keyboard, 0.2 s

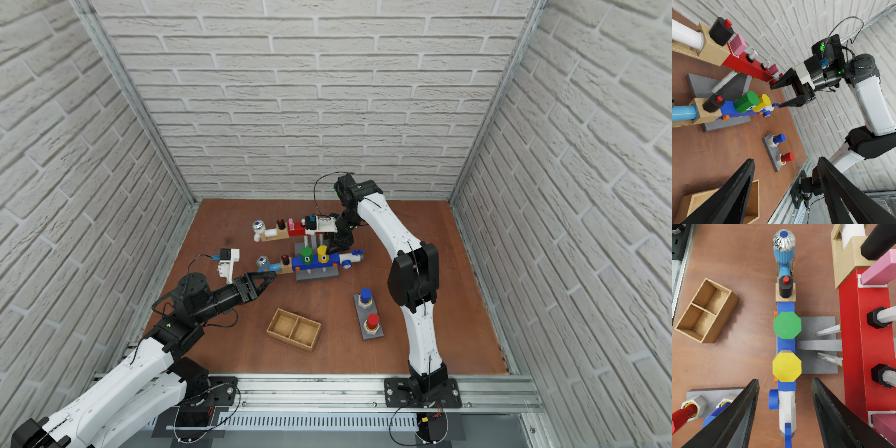R -26 710 514, -49 87 -6, -13 0 99, 53. L -184 661 368, 77 19 60, 45 -83 -32, 63. Camera 889, 0 77 64, 100 0 0

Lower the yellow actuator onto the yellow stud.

R> d13 r14 s5 i1 e4 j4 L> a23 f1 s2 i12 e4 j10
